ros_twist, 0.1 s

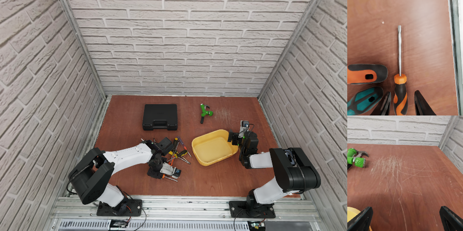R 382 -317 90, 92 -14 -37, -12 -99 9, 93. L 151 126 40, -5 -13 -99, -95 31 1, 32. Camera -150 63 884, 63 0 -78, 1 -100 1

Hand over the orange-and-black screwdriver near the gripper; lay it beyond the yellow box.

right_twist: {linear: {x: 0.000, y: 0.000, z: 0.000}, angular: {x: 0.00, y: 0.00, z: 0.00}}
right_gripper: {position: 0.093}
left_twist: {linear: {x: -0.003, y: -0.004, z: -0.026}, angular: {x: 0.00, y: 0.00, z: 0.00}}
left_gripper: {position: 0.032}
